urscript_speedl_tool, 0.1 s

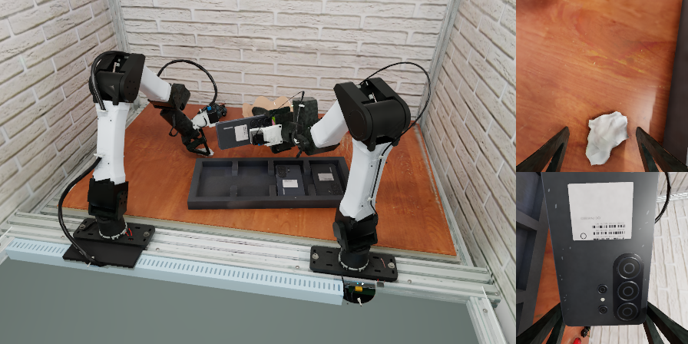R 32 542 970, -56 28 78, -9 -96 28, 79. L -183 675 1071, 54 83 16, 26 1 -96, 77. Camera 701, 0 59 81, 100 0 0

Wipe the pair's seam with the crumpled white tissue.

speedl(in_tool([0.000, 0.000, 0.000, 0.00, 0.00, 0.00]), a=5) # right
rq_move(151) # right
speedl(in_tool([0.002, 0.000, -0.006, 0.00, 0.00, 0.00]), a=5) # left
rq_move(41) # left
